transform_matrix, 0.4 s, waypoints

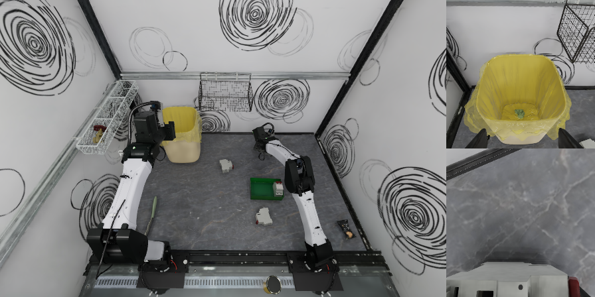R 592 -197 31, 55 -30 -78, -50 -87 -1, 70. L 435 301 375, 93 -1 -37, -1 -100 0, 59. Camera -130 64 888, 65 0 -76, 0 -100 0
right matrix: 0.673 -0.495 0.550 0.592 -0.390 -0.869 -0.304 -0.197 0.628 -0.010 -0.778 0.031; gripper: 0.070
left matrix: 0.371 -0.008 0.928 0.435 0.000 -1.000 -0.008 0.301 0.928 0.003 -0.371 0.375; gripper: 0.059

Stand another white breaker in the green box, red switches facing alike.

right matrix: 0.666 -0.500 0.553 0.592 -0.393 -0.866 -0.310 -0.200 0.634 -0.011 -0.773 0.032; gripper: 0.029
left matrix: 0.376 -0.003 0.927 0.434 0.009 -1.000 -0.007 0.302 0.927 0.011 -0.376 0.375; gripper: 0.058
